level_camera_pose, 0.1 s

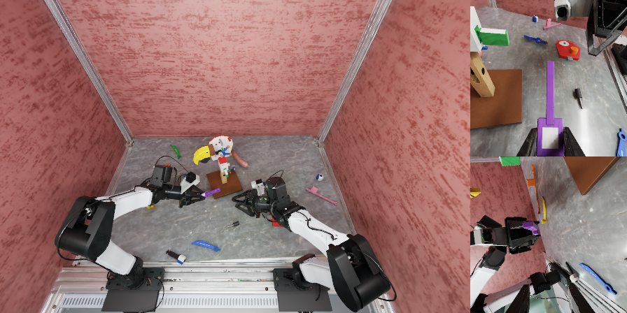R 8 728 366, -89 39 24, 34 91 -22, 33. L -138 762 414, 90 42 10, 17 -15 -97, 23. Camera 889, 0 77 64, 100 0 0
R502682341411539524534591478033 L465691354590542510517485403023

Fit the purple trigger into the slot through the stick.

R504680340409536520535593491033 L460693361592535518520499402000
